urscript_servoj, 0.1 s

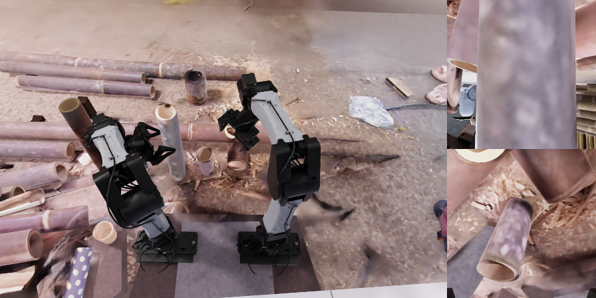R joints 14 96 84 -71 -17 56, 307 -40 223, 4 32 -95, -66 -70 -27, 94. L joints 34 84 61 -65 58 -97, 287 185 226, 48 -70 -53, 79 60 -7, 94. Camera -184 -1 938, 53 -1 -85, 2 -100 3
servoj([0.2366, 1.6760, 1.4608, -1.2366, -0.3053, 0.9777]) # right
rq_move(2) # right
servoj([0.5920, 1.4743, 1.0709, -1.1413, 1.0194, -1.6871]) # left
rq_move(2) # left

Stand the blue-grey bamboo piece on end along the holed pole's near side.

rq_move(1) # right
servoj([0.6963, 1.5039, 1.1688, -1.4172, 0.9692, -1.4053]) # left
rq_move(0) # left
